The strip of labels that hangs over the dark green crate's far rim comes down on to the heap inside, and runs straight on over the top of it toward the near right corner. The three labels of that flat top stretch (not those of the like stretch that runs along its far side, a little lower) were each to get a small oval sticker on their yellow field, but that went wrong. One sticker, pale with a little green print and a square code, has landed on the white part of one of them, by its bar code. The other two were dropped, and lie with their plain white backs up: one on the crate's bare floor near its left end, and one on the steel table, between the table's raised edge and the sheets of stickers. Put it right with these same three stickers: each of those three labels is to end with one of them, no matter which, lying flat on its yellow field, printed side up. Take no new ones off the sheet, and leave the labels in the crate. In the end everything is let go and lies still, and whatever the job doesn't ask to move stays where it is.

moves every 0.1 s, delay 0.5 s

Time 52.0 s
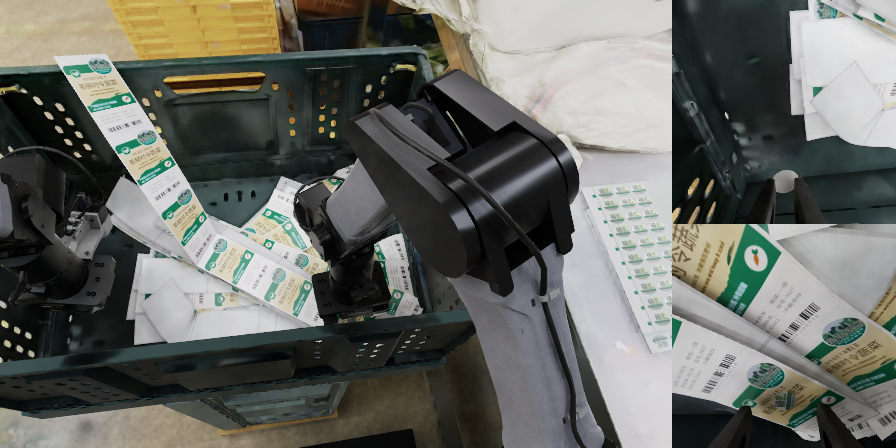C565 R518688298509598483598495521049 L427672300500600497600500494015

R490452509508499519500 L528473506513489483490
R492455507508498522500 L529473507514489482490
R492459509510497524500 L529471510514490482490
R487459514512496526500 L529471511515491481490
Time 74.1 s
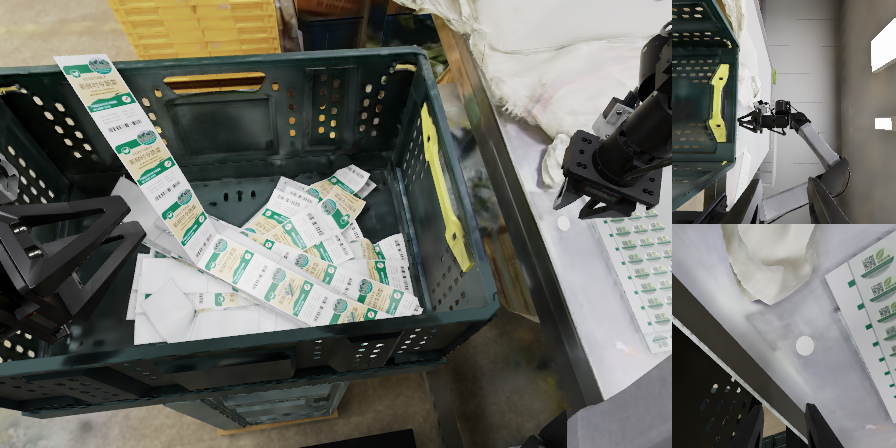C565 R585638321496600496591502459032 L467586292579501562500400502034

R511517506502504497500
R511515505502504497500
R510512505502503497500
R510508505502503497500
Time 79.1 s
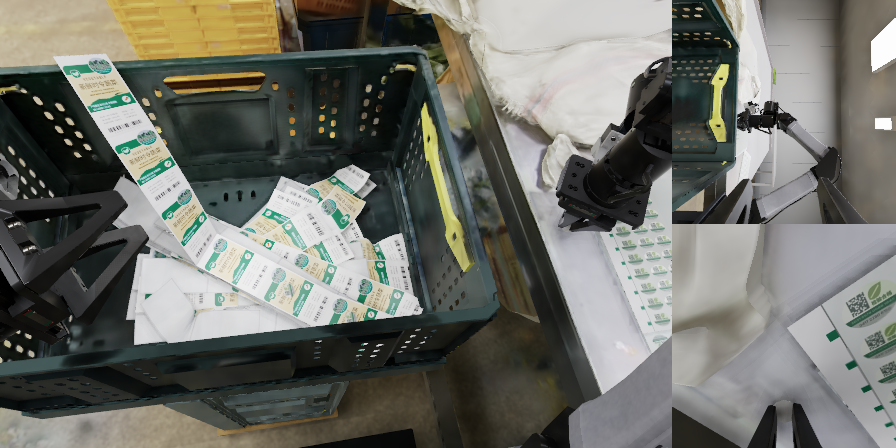C565 R592651322501600498589498454013 L467586292579501562500400502049

R477459484517504511490
R477465483515504512490
R478458487519503512490 L501501500502500501500
R476455489520503514490 L502502500503501503500
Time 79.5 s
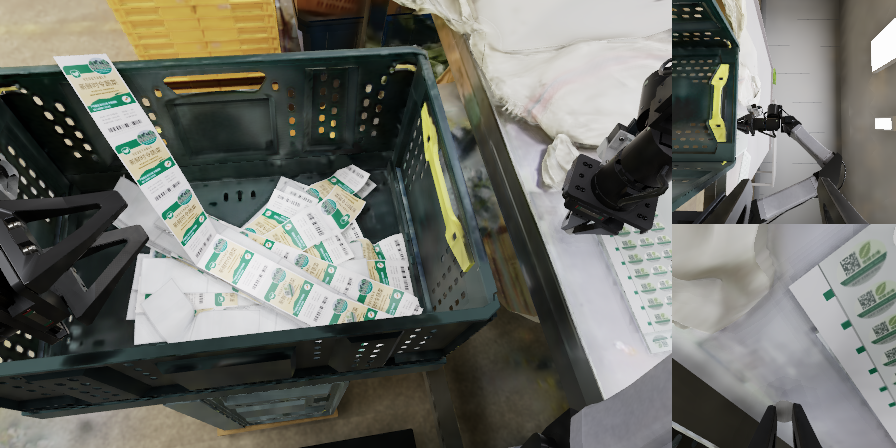C565 R589642318497600503588504453013 L467586292579501562500400502049

R476461487518502513490 L502502500504501503500
R473459486518500515490 L504502500509503507500
R470458483518498517490 L507503500513504510500
R472462484515498516490 L508503500514505511500
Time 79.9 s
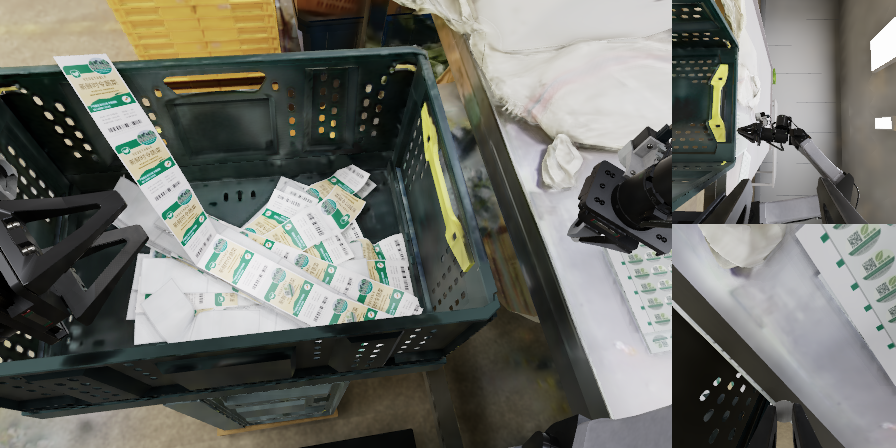C565 R584633312489598515585517450013 L467586292579501562500400502049

R470459482515497517490 L510501499518506512500
R467458481516495519490 L510500499520506513500
R469462481514495518490 L510499498519506512500
R465460480515494519490 L511499497520507513500
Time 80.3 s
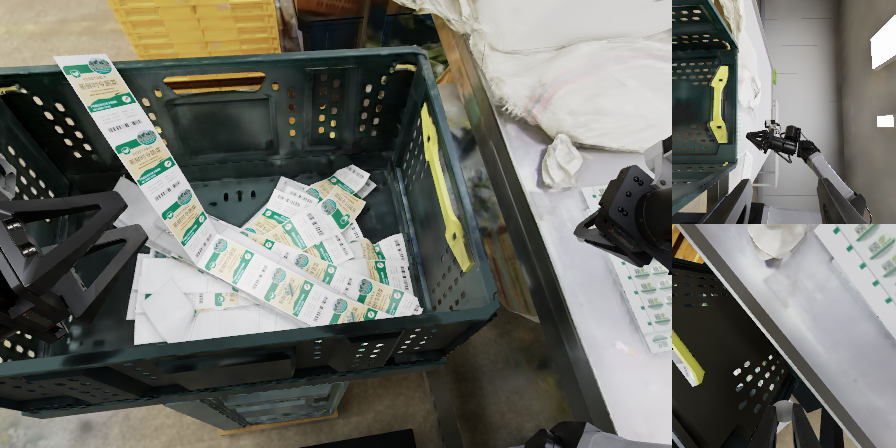C565 R579624307479593531579535450013 L468586292579501562504400497049

R461458480515493521490 L511499497522508514500
R464462483514493519490 L510499497519507512500
R456465488514492520490 L511499497521508512500
R449467493514491521490 L512497497523508513500
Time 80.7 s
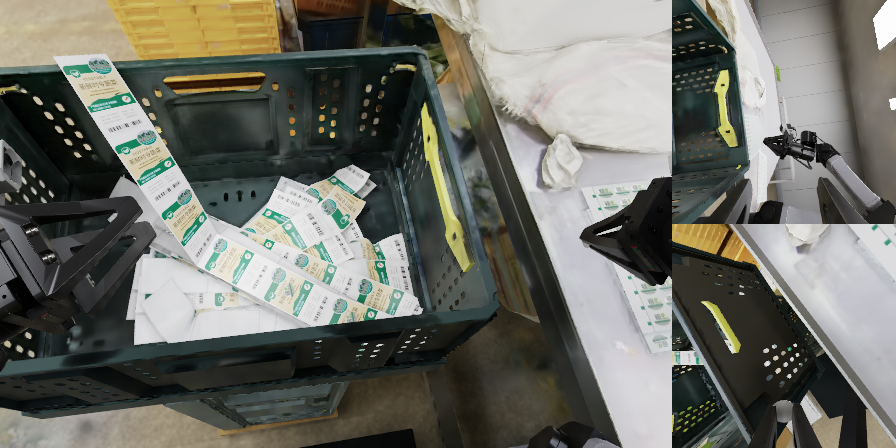C565 R575615301467585542573551454013 L470588292581502559512402486049

R454471495513493519490 L511497497521508511500
R451472497512492520490 L511496497521508511500
R447472499512491521490 L511496497523508512500
R451474500511492519490 L511496498521508511500
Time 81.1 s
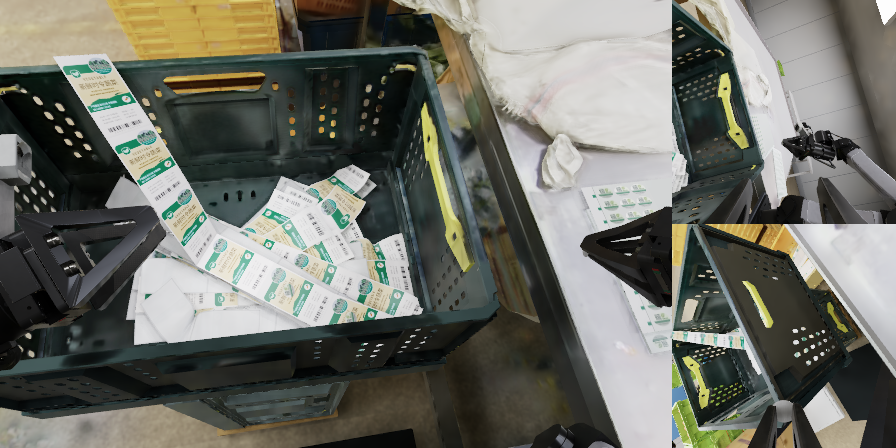C565 R568608297453574547566565462013 L472588292583502555521406472049

R451472500510492520490 L511496498522508511500
R452471502510493521490 L511496498523508511500
R457473503509493519490 L510497498521508510500
R457472503509493520490 L510497497522508510500
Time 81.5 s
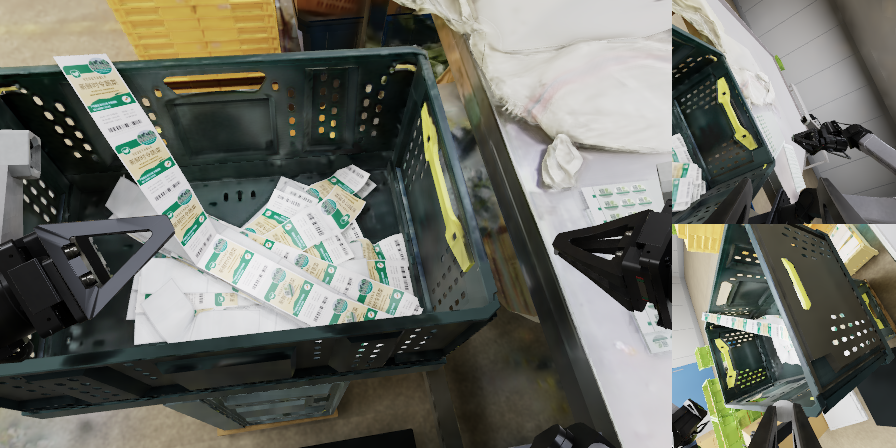C565 R556605296438562548556578472013 L474589291586501551527414457049

R457470505508492521490 L511497497524508510500
R461472504508492519490 L511497497522508509500
R460471504507491519490 L511497498522508509500
R458470504507489520490 L511497498524508509500
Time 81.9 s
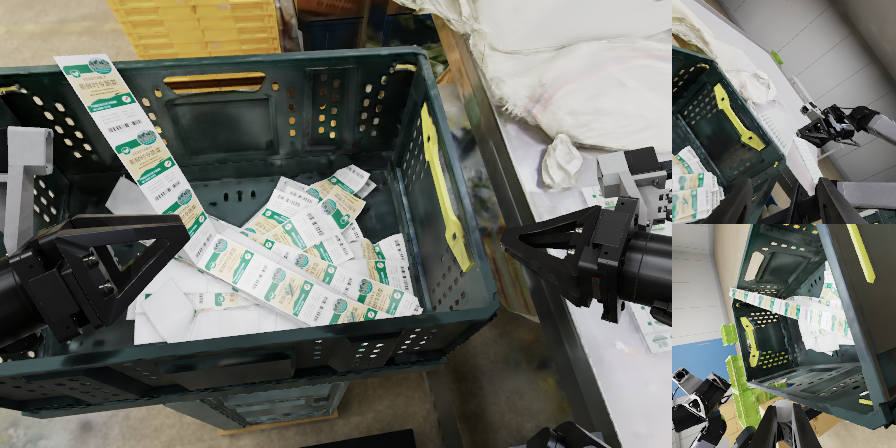C565 R544602295425551543547586480013 L476589291588501547531423444049

R462470503507489518490 L510497498522508509500
R461469502507488518490 L510498497522508509500
R460468500507486519490 L511497497524508509500
R464469497507486517490 L510500497520508507500
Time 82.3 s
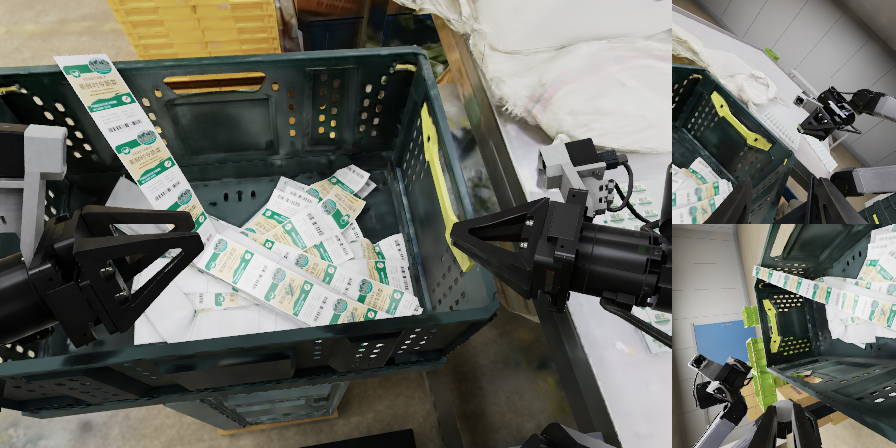C565 R531600296415538536536592486013 L479590291590501543533436431049

R464468491507484516490 L511502498520508507500
R464468487508483516490 L511501498522508508500
R466473483508483514490 L510498497521508507500
R470475483507483512490 L509499497520507506500
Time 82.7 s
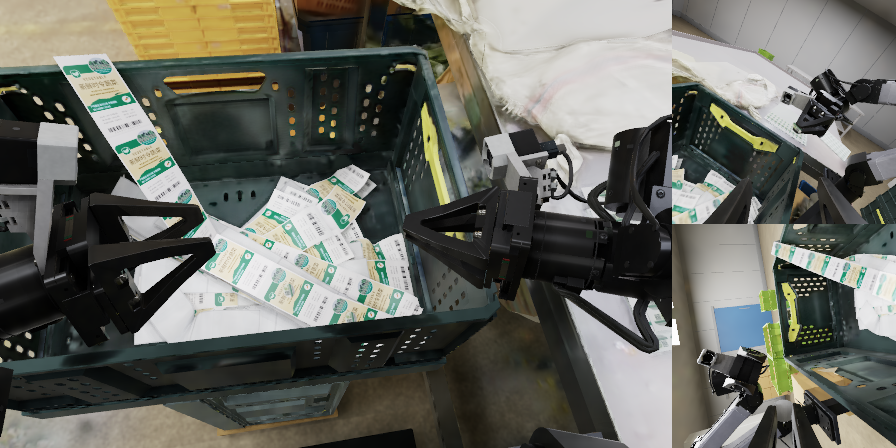C565 R517598296406525525523597488013 L481589291593500538534455417049

R474473486508485511490 L508501497517506505500
R476475485509485510490 L508501497515506505500
R480478484508487509490 L507500498514506504500
R485478486508489508490 L507500498512506504500
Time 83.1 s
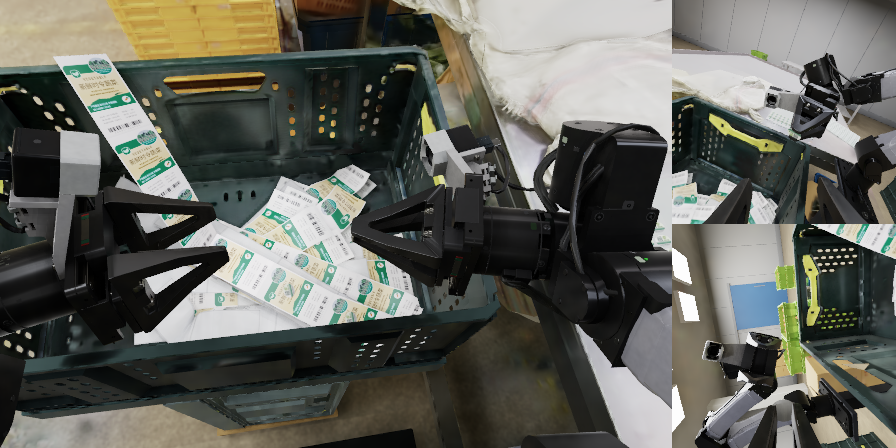C565 R506597293402514511513599490013 L484589291595500533531471410049

R490479488508491506490 L506502498509505503500
R491481488508491506490 L505502498507505502500
R491483488507491505490 L505502498506504502500
R490485487507491505490 L505502498506504502500
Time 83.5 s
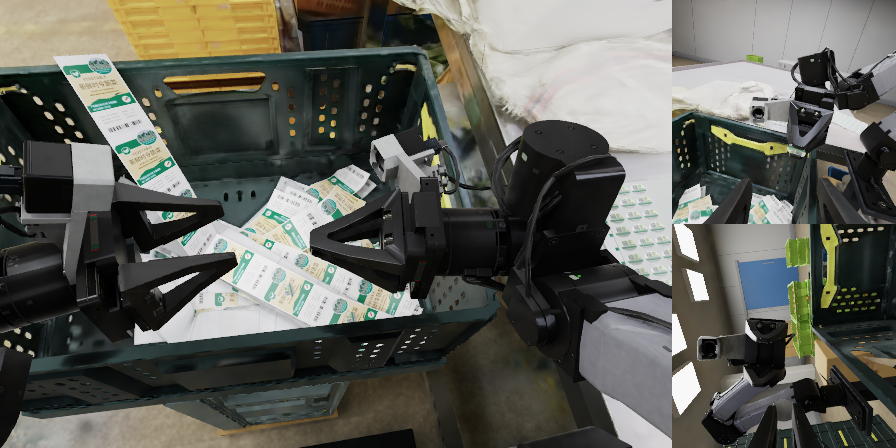C565 R499595291400507500507599490013 L485589290595500530529484406049

R491485486507491504490 L505501498507504502500
R491485487507491504490 L505501499506504502500
R493485488506493504490 L505501499505504502500
R496485491506494504490 L505501499504504501500
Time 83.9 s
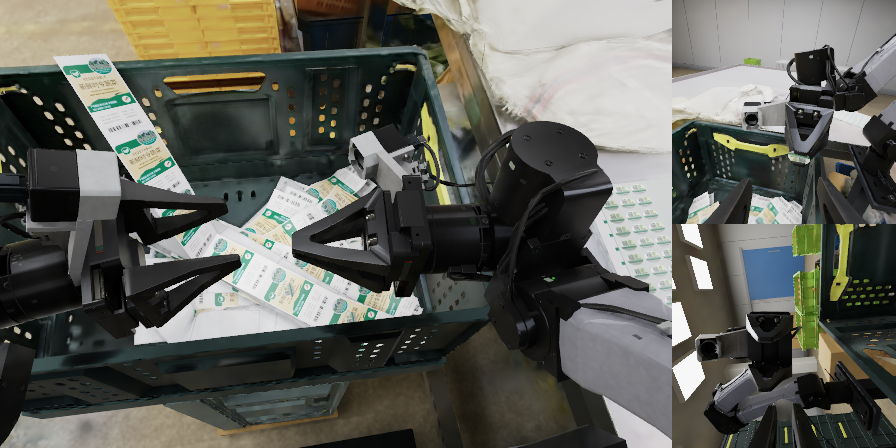C565 R495594289400504495504600492013 L486590290596500528528490404049

R498484492506495504490 L504503498502504501500
R499486492506496503490 L503503498501504501500
R499487492506496503490 L503502498502503501500
R499487492506496503490 L503502499501503501500
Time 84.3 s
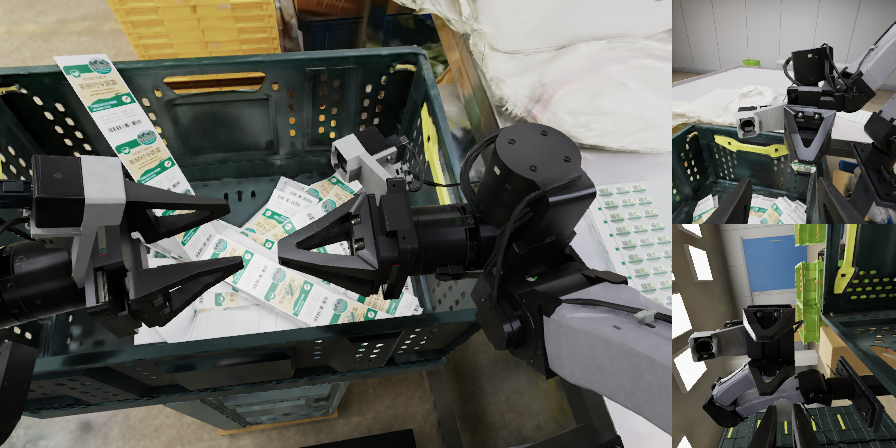C565 R493594288401503490504600492013 L486589290596500527527496404049

R499488493506496503490 L502502499
R499489494505497502490
R500492497504498502490
R500494499
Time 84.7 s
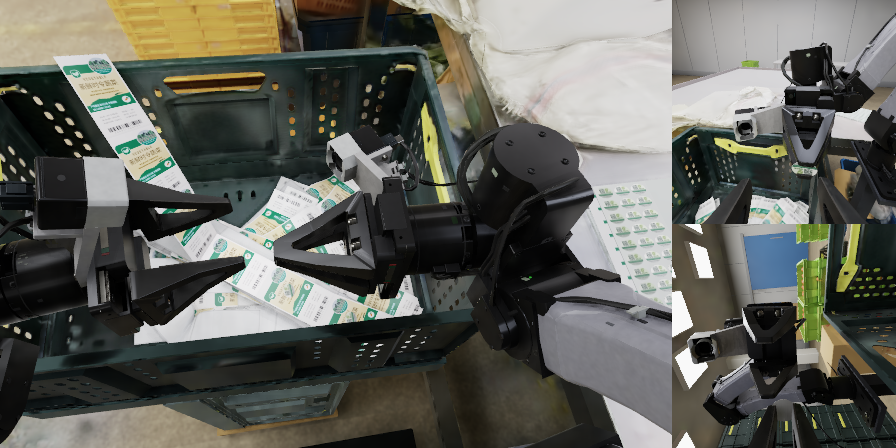C565 R493593287401502490503600493013 L487589290597500526526498403049

R500497501
hold
hold
R499500502
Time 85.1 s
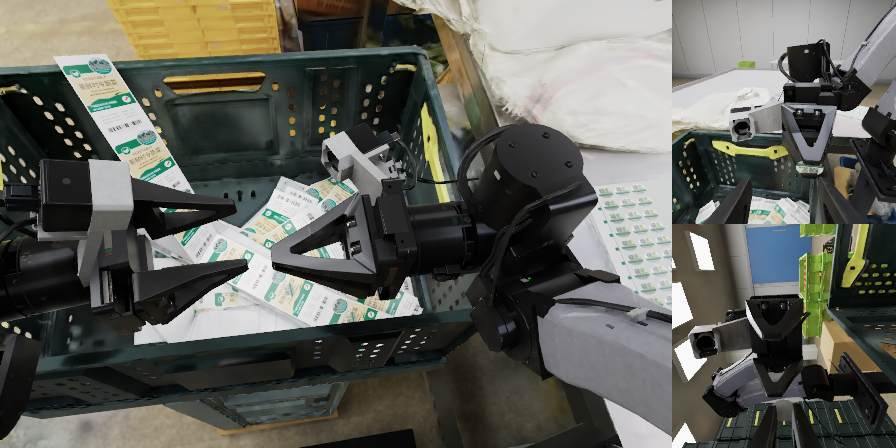C565 R492590285401500486501600497013 L487589290597500524524499403049

hold
R500500502
hold
hold
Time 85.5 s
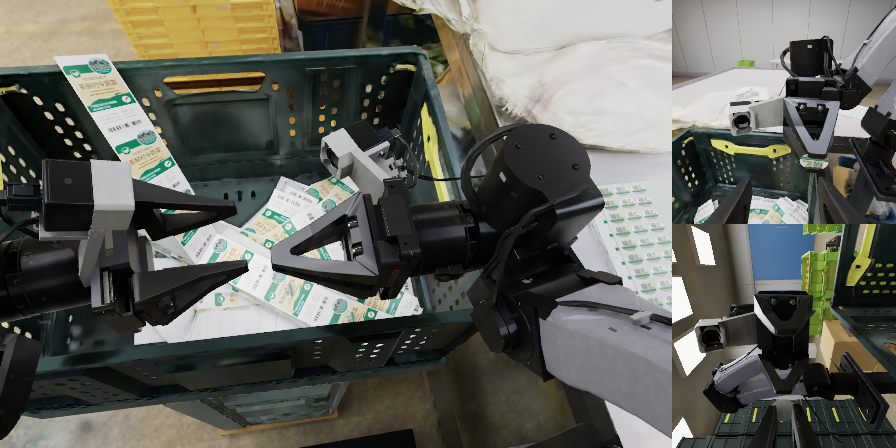C565 R492590285401500485500600498013 L487590290597500524524498403049

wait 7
R500500501500501500508 L503499498
L506499497500502500500
L509498494500503500500
L510497494501503500500
L507498496
L506497496501501500500
